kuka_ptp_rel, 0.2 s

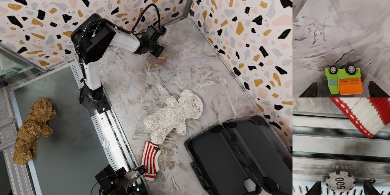R joints 102 71 32 -49 -1 98, -36 -139 15, -1 2 -100, 6 -100 -2, 57. L joints 13 110 56 4 -8 -6, 445 424 18, 60 26 -76, 37 -93 -2, 67. Camera 155 0 750, 11 22 -97, 89 -45 0

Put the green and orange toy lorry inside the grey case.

R: PTP_REL {A1 -0.08, A2 0.23, A3 -0.79, A4 0.73, A5 -0.05, A6 -0.09}
R: GRIP(57.8)
L: PTP_REL {A1 0.11, A2 1.15, A3 0.71, A4 0.23, A5 0.01, A6 0.03}
L: GRIP(67.4)
